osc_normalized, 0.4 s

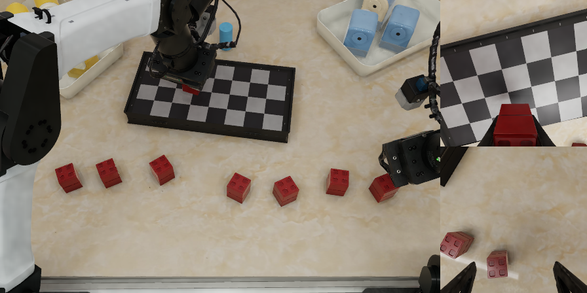R 229 -293 97, 50 11 -86, 29 -96 4, 81. L 394 58 86, 21 -14 -97, -38 -92 4, 31. Camera -127 3 713, 52 1 -85, -1 -100 -1

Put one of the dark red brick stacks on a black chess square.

[-0.045, 0.015, -0.043, -0.001, 0.072, 0.042, -0.74, 0.078, 0.009, -0.016, 0.004, -0.008, 0.108, 0.43]
